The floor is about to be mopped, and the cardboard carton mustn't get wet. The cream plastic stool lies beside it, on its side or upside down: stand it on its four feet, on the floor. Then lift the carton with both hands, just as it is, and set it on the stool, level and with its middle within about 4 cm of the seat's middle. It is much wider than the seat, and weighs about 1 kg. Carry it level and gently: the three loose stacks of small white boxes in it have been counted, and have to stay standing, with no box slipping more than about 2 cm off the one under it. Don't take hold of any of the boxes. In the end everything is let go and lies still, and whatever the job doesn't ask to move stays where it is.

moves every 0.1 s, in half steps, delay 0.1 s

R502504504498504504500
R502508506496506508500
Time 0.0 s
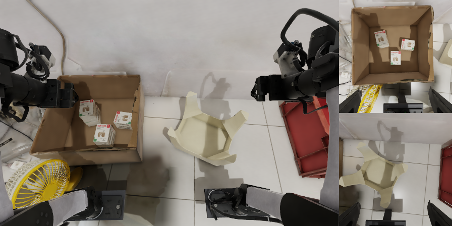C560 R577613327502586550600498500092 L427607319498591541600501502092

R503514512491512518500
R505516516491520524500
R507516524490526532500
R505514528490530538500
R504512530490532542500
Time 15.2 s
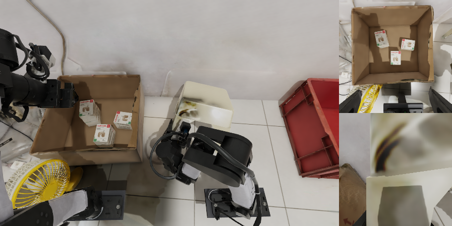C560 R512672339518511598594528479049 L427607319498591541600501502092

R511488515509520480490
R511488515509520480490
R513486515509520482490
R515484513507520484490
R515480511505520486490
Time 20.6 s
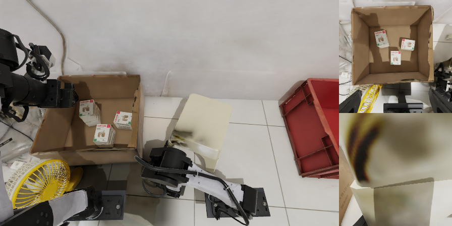C560 R508705328527504596592528473048 L427607319498591541600501502092

R535540480495498484490
R533534484497498486490
R533534484495498484490
R533534484493498478490
R533532484493496480490
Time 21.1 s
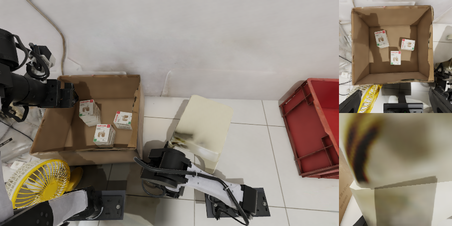C560 R509706327528503596592529472048 L427607319498591541600501502092

R529528485495496484490
R527524489495498484490
R516514495495498486490
R504504498496498494490
R502504498
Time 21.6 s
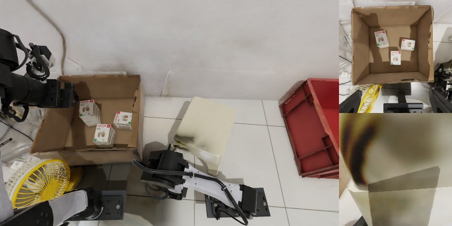C560 R512709325527503596593523473048 L427607319498591541600501502092

hold
hold
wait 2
R500502500498498498490
R500502500500500500490
R500502500500500500540
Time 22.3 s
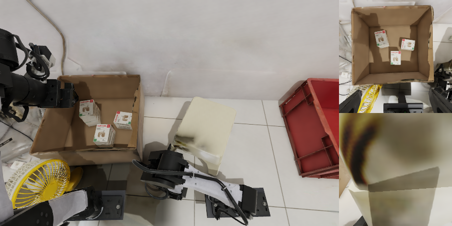C560 R512709325528503596593523473048 L427607319498591541600501502092

R500502500500500500540
R498500502500500502535
R488496503503500514507
R486494505505500518500
R486492505505500518500
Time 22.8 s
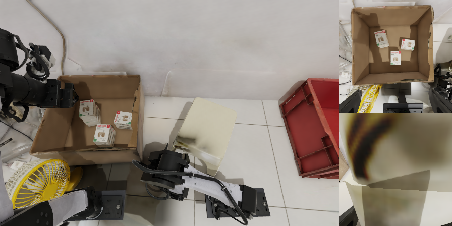C560 R515710324527503596595514473090 L427607319498591541600501502092

R488496503503500514500
R492498502502500508500
R489496487502496508500
R483490475502490508500
R472482457503482510500 L492506506
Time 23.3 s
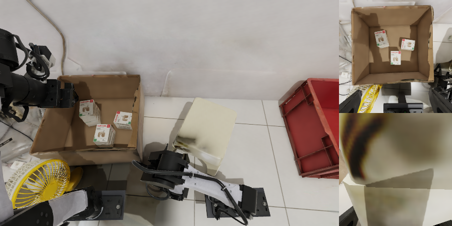C560 R514711324526503596595517473091 L427607319498591541600501502092

R469476446503478510500 L483512513
R467472434502474508500 L469526526
R466466428502472508500 L456540536500500500500
R461442436497474514500 L450550540
R463424446491478516500 L450550538500502496500
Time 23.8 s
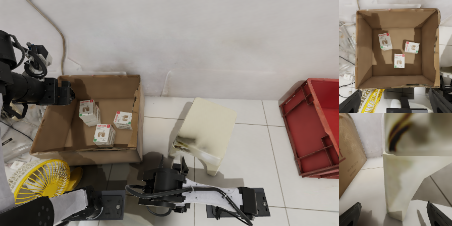C560 R508710312508504600599511492091 L421611324496590542600503504092

R464420460489484523500 L456544532
R463418482480492531500 L460542530502504496500
R472420503475498523500 L460542532502506496500
R477414515471500515500 L458544532502504496500
R483440513477500511500 L473534523500504496500
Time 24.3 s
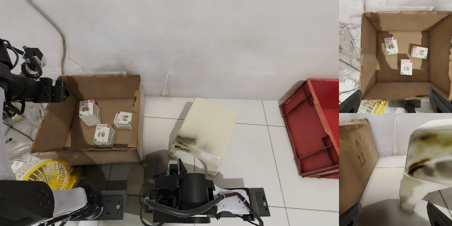C560 R503695306499515599599512499091 L411619331495590544600503505092

R487442521478500505500 L473534521500504496500
R493442528474500495500 L467534524504504496500
R490424536472500495500 L456544530504504496500
R481438525480498501500 L473538519500504494500
R471440529480496503500 L473538521500504494500
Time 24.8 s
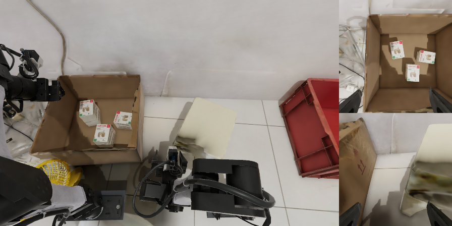C560 R502683310502531595599511494091 L403626336495589545600503505092

R474438537476494497500 L467536524504504496500
R472422547472496499500 L456546530504502496500
R468432534480494503500 L473540519500504494500
R458442536480492503500 L473540517500504494500
R458448544476492497500 L467538522504504496500
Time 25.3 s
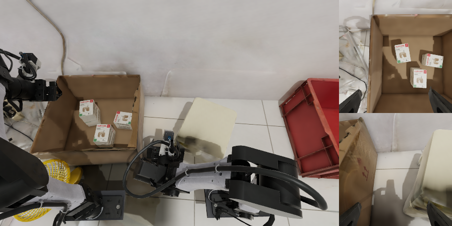C560 R500673315503546589599507492091 L396632341496589546600502505092

R449436557474492499500 L457546528504502496500
R456446542484492503500 L471542517502502494500
R452460542482492501500 L471542517502502494500
R450470547478490497500 L467540520504504496500
R435466565476492497500 L457548526504504496500
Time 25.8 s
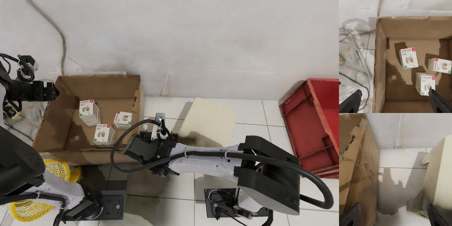C560 R493666323504559581600503493091 L388639346496587549600502505092

R450476547482492499500 L471540517502502494500
R448486545482490497500 L469536518504502496500
R447490549480490495500 L465532524508502498500
R437488565478492497500 L457544526508502496500
R452490548484492499500 L469538518504502496500
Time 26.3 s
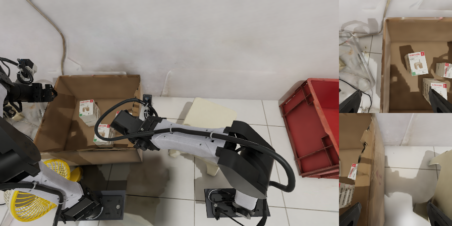C560 R483663333505570571600498495091 L381647350496586550600502506092

R456492542486492499500 L473530515504504496500
R460496538486492497500 L475520519506504498500
R458496544488492499500 L473520521508504498500
R466498538490492499500 L473518519508502498500
R472496531490494499500 L477508519508502500500
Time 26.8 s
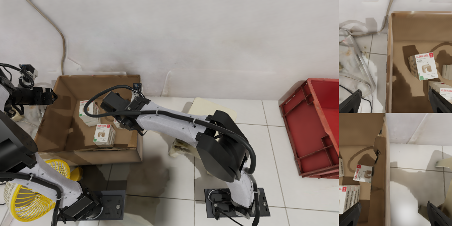C560 R475663341505577563600496498091 L376655352497586550600500506092

R477496527494494502500 L481506515508502500500
R481500525496494502500 L483504515508502500500
R487502521496496500500 L485506511506502498500
R487504521 L486510509
R487504521496496500500 L486512509
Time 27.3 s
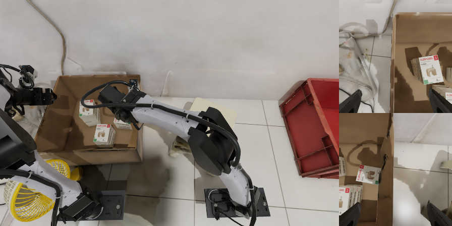C560 R471665344504580560600496500091 L374658354497586552600501506092

R489504519 L485508511506502500500
R493498516 L488500509506502500500
R495496512 L492498508
R495492512 L492500506
R497492512 L492500506
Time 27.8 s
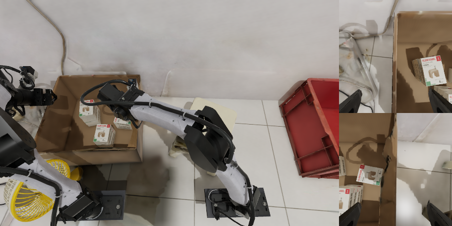C560 R470666345503581558600496501091 L373659355496585552600501506092

R497494512 L492500506
R499494510 L494498506
R500496508 L494492508
R500498506 L496490506
L498494504
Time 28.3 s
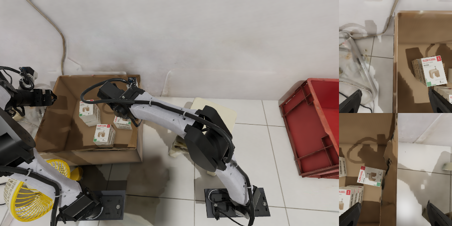C560 R470665346503581558600496501091 L373660355498585553600500505092

hold
hold
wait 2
R500510498 L500512500
R500522498 L502522500
R502544494 L506546498498502498500
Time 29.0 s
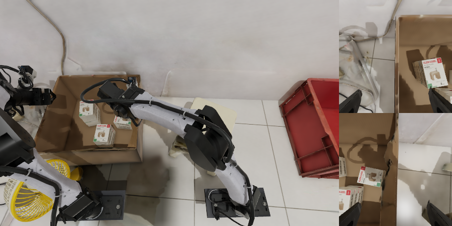C560 R470665347502581559600496502091 L372659356496584555600501505092

R508566490498504498500 L512568493496502496500
R515580485494504494500 L519586487492502494500
R513576487496502496500 L521584483490502492500
R511562489 L519568485490502494500
R511554489 L517556487492502494500
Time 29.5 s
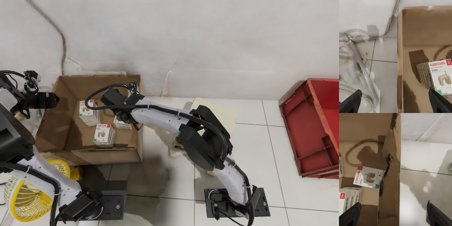C560 R469674347502581559600497501091 L371668357496583556600502504092

R509548488 L517550487494502496500
R509546488 L517548487494502496500
R511538489 L519542485492502494500
R511530489 L519534485492500494500
R508522490 L517528487494500494500
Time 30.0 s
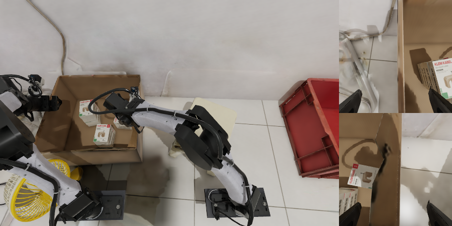C560 R470680346502581559600497501091 L371673357496583556600502504092

R508520490498502498460 L517526487494500496460
R508520490498502498460 L517524487494500496460
R508520490498502498460 L519526485494500494460
R506516492498502498460 L515518489496500496460
R502508494498502500460 L510510495498500498460
